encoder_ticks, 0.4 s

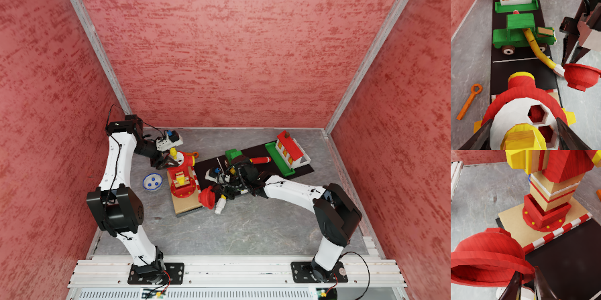R joints 45 104 69 -7 -30 -23, 284 95 132, 12 81 -58, 99 -14 0, 13. L joints 10 103 106 -87 44 82, 357 244 247, 18 -68 -71, -97 -26 0, 65. Camera -119 58 886, 63 -1 -78, -1 -100 1
2558,3226,2830,1973,1711,1782,13,2161,3221,3256,1056,2553,2982,65

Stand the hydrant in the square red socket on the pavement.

2558,3226,2830,1973,1711,1782,0,2161,3215,3236,1064,2554,2983,23
